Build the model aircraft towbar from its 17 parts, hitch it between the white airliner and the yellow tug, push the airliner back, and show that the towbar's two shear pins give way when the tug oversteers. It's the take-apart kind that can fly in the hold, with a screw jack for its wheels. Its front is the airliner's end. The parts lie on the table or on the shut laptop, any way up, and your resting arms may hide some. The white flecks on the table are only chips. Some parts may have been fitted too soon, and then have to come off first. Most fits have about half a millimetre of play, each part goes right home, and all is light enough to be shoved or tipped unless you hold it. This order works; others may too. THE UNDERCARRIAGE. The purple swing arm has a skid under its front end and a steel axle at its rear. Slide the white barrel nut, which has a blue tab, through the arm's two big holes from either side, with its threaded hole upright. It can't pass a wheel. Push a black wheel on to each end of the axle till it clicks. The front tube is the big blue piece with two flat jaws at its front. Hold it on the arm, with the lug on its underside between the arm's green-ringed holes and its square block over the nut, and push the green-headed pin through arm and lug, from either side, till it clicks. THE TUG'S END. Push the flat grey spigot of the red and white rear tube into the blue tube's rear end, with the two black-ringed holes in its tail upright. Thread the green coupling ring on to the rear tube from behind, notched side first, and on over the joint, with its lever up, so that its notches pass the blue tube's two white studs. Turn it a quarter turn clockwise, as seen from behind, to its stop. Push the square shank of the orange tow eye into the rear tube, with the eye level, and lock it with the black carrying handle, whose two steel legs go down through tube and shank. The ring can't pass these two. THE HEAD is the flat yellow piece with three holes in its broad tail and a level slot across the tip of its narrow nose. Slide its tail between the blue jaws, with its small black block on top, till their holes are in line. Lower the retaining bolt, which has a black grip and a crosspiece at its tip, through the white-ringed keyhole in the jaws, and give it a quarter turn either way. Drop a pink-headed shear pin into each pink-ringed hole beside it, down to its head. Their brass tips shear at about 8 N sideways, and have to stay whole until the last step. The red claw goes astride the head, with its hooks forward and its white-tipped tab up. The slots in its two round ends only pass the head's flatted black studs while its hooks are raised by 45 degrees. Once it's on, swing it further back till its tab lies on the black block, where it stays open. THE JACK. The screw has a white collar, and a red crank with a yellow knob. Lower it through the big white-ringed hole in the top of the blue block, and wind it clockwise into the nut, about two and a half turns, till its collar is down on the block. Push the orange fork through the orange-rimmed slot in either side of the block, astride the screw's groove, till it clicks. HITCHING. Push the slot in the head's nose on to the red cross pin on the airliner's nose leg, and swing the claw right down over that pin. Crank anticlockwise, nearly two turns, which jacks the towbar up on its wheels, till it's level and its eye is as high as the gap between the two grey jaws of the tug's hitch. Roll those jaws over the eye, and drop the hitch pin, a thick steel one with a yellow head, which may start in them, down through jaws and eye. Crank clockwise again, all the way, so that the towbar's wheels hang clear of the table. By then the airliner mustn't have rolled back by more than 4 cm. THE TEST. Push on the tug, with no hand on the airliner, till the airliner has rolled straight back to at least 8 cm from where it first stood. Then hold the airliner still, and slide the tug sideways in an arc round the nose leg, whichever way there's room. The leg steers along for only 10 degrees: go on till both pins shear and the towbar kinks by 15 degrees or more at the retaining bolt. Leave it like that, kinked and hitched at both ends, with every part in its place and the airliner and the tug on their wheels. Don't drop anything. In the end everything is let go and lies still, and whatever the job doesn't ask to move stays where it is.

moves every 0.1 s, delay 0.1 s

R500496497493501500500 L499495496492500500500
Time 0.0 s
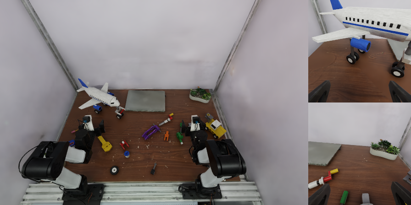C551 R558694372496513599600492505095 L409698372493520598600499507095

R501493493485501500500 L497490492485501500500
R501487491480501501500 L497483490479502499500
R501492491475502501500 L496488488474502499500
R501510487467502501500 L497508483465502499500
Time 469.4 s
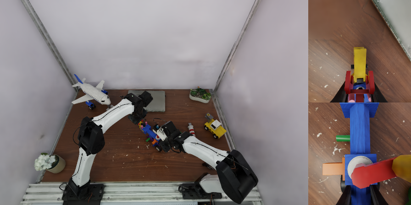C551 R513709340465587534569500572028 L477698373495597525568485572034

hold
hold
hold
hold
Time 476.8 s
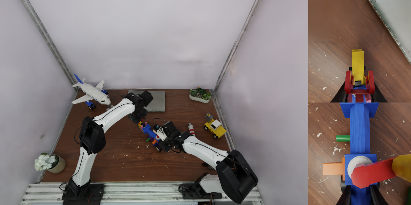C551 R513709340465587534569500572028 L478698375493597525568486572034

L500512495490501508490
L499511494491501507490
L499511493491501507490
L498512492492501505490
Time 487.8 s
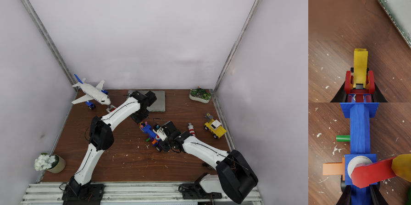C551 R513709340465587534570499572028 L479701375487598517569497572034

L499500501
L498500501
L498500502
L497501502499500500490
L496502503
L496503504
L495504504
L495505505499500501490
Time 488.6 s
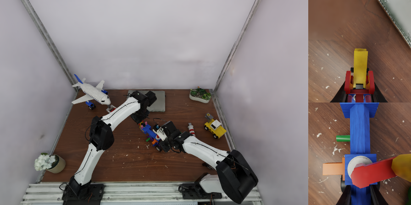C551 R513709340465587534570499572028 L479701375486598517569497572034

L494506506
L493507506
L492509506
L491510506
L490512507
L490513508
L500500500500500500490
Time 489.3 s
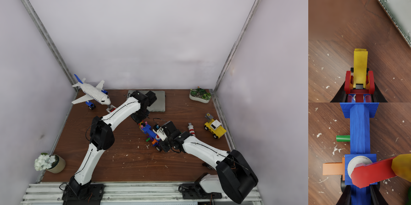C551 R513709340465587534569499572028 L478702375485598516569498572034

L500500500
L503495499
L504492498
L505492498
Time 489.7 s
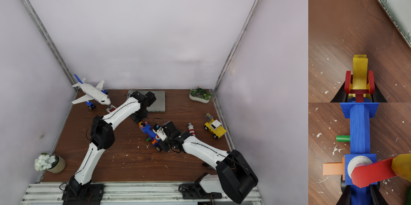C551 R513709341465587534569499572028 L477704376483597516568499573034

L504493499
L504494499
L503495499
L503496500
L502497500
L502497500
L501497499
L502497499
L502497499
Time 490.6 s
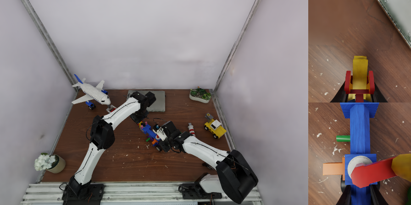C551 R513709341465587534569499572028 L476705377483597517568500573034

L503495498500501497490
L503495498499501497490
L503495498499501497490
L503495498500501497490
L503495499500501497490
L503495498500501497490
L500500500500500500490
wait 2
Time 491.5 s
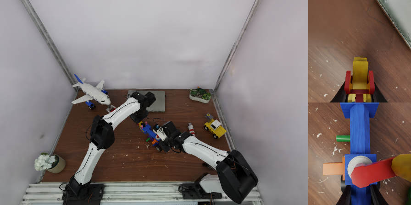C551 R513709341465587534569499572028 L476705377483597517568499573034

hold
L501499500502500502490
L502498500504500503490
L501498500507500506490
L500498501510499509490
L499497500512499512490
L499497500513498513490
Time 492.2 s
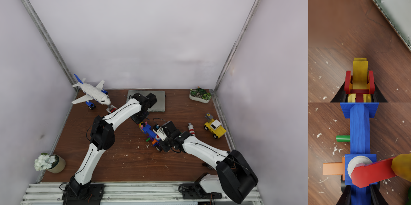C551 R513709340465587534570500572028 L476705377477595523569499573034

L499497499513498512490
L499497499513498512490
L499497499511499510490
L500497499510499509490
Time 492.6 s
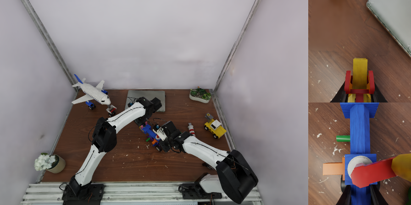C551 R513709340465587534570500572028 L477705376467589532569499573034

L500498499507499506490
L500498500505499504490
L500499500503499503490
L500499500503500503490
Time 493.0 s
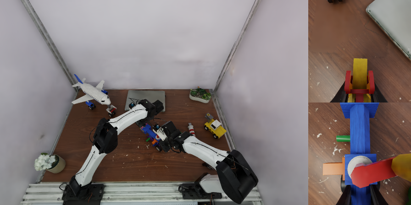C551 R513709340465587534570500572028 L477705376463586536568498573034

L500499500503500503490
L500499500503500503490
L500499500502500502490
hold
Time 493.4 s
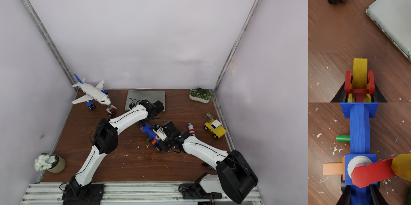C551 R513709340465587534570500572028 L477705376462585538568498573034

hold
hold
L500500500501500501518
L500500500500500501518
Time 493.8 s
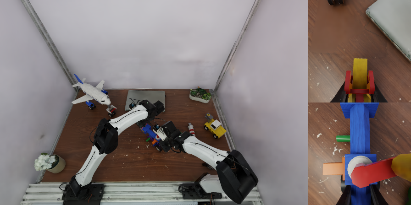C551 R513709340465587534570500572028 L477705376462584538568498573036

L500501500500500501513
L499502498
L499502497
L499502497
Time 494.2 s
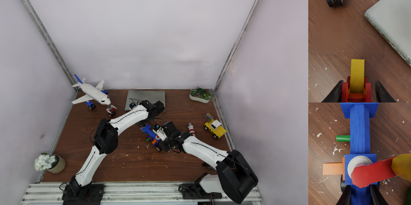C551 R513709341465587534569499572028 L477704377461583540568496573051

L503489491496501501500
L506477485495501501500
L498473496497500497500
L486475508497499494500
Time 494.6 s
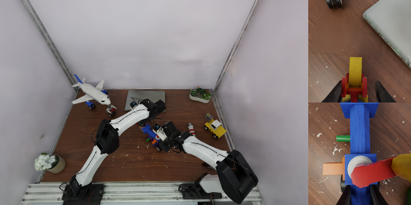C551 R513709341465587534569499572028 L479700377462583540569496573051

L479482517498498492500
L471477525500498489500
L470472528502498488500
L471469527504500487500
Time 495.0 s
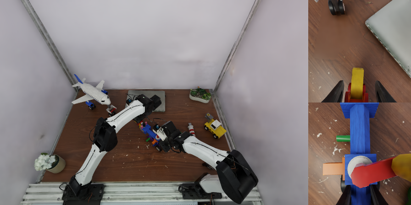C551 R513709341465587534569499572028 L472699382462585536565496576051

L472468526505501487512
L470472523505502488512
L470472523505502489506
L469472522506502489511
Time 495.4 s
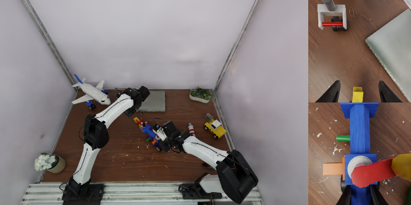C551 R513709341465587534569499572028 L460694390468587537562490578062

L469471522507502489511
L468471520507502490505
L468468520509503491510
L467468518510503491510
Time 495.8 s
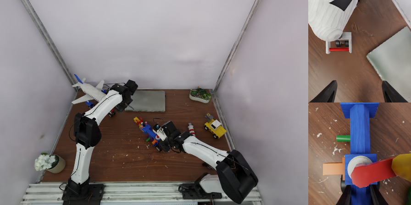C551 R513709340465587534569499572028 L447690396471587539559484579075

L466468517510503492506
L466466516511503492510
L465466516512503493510
L468468513511504494505
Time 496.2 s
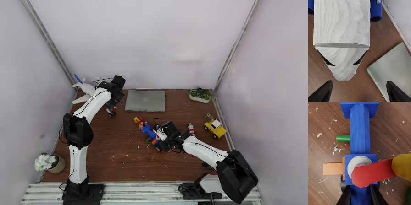C551 R513709340465587534569499572028 L434685400474586543556478580090

L479471511510504494500
L483473508509504495500
L486475505508503496500
L485476502508503496500
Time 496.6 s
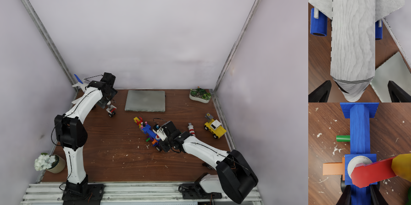C551 R513709340465587534569499572028 L425682403475585546556474579092

L485475502508502496500
L487475502508502496500
L490476503508502496500
L493478503508503497500
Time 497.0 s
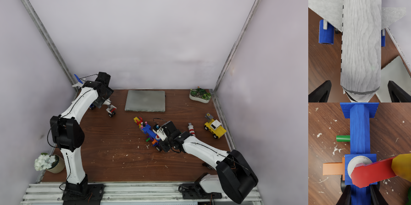C551 R513709340465587534569499572028 L420681403475584547554472579092

L493479502507503497500
L493477502508502497500
L492477502508502497500
L494477502508502497500
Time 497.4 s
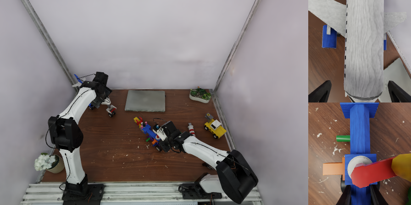C551 R513709340465587534569499572028 L417680403474584548554472579092

L497478502507503497500
L500479503507503496500
L501480502507503496500
L501480502507503496500
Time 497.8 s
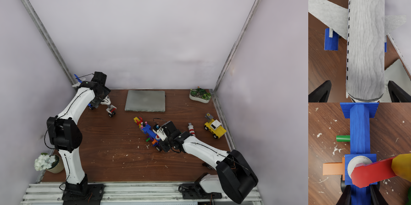C551 R513709340465587534569499572028 L416680403474584548554471579092

L501480502507502497500
L500481502506502498500
L501488502504501498500
L501496502
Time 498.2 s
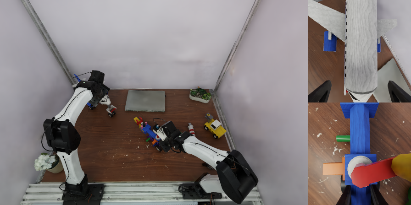C551 R513709340465587534569499572028 L416675403477582553555466577092

L501502501
L500503501
L500502501
L500502501
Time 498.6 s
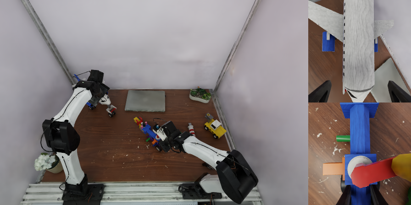C551 R513709340465587534569499572028 L416674403478581554555464576092

L500502501
L500502501
L500502501
L500502501
L500502501
L500502500
L500503500
L500504500
L500504500
L499503500
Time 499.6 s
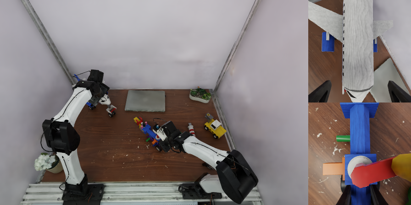C551 R513709340465587534569499572028 L416674403478581554555464576092

hold
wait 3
L498506507502500500500
L496513514503500501500
L494520518
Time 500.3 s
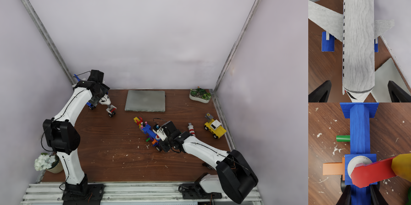C551 R513709340465587534569499572028 L416674404478581554554464576092

L493525517
L494522513
L496518510
L498513508
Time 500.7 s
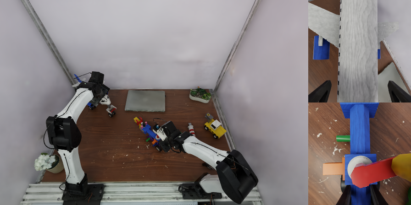C551 R513709340465587534569499572028 L414681408477581554554464576092

L498513507500502501500
L498514507
L498515505
L498513505
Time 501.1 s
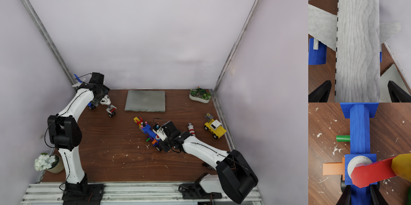C551 R513709340465587534569499572028 L413683410477581554554464576092

L499512504499502500500
L499511503
L500511502
L501507502
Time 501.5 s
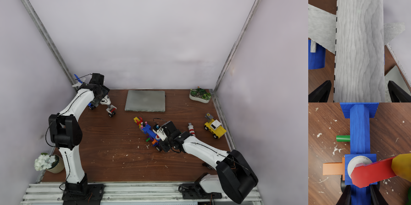C551 R513709340465587534569499572028 L412686411476581554554465577092

L502504501
L502504501
L502504501
L502504501
L501504500500501500471
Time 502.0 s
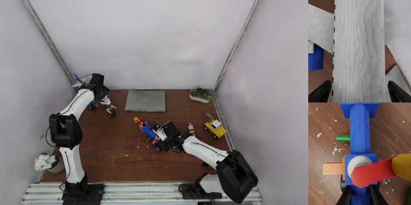C551 R513709340465587534569499572028 L412686411477581554555465576092

L500503500500500500471
L500502499499500500485
L501501500500500500494
L501501500500500500494
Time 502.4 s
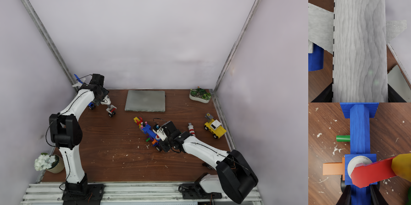C551 R513709340465587534569499572028 L412687411477581554555465576070

L501501500500500500494
L501501500500500500504
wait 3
L499499500
L498497500500499501500
L503497498
L508497496500497501500
L511497494500496501500
L513497492500495501500
L516497491500495501500
L517497490500495501500
L519497489499495500500
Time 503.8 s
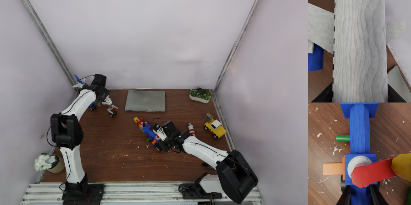C551 R513709340465587534569499572028 L414687411474580554552465578070

L520497488499496500500
L520497488498496499500
L520497488498496499500
L520497488498497499500
